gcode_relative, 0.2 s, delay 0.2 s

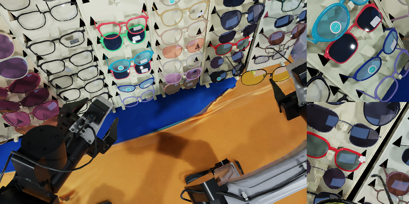R 184 -389 345, 94 -8 -34, 9 -88 46, 61. L 232 55 316, 69 -54 -47, -71 -63 -32, 81. Camera 47 -21 801, 34 -10 -94, -28 -96 0

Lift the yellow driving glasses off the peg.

T1 G91 G1 X0.0 Y0.0 Z0.0 A0.0 B0.0 C0.0 S54.9
T2 G91 G1 X-6.5 Y-26.0 Z3.9 A0.8 B-5.2 C-6.2 S80.2
